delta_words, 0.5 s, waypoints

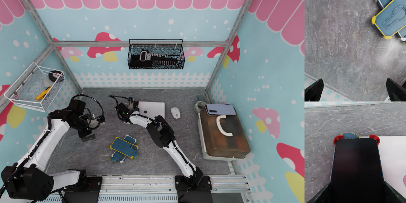R -149 852 594, 4 65 76, 100 0 -5, 79. L -350 719 361, 9 97 23, 42 17 -89, 100. Camera 896, 0 78 63, 100 -1 0

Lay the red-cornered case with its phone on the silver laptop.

R left 1 down 13 away 2 tipaway 0 close 11 L right 0 open 1
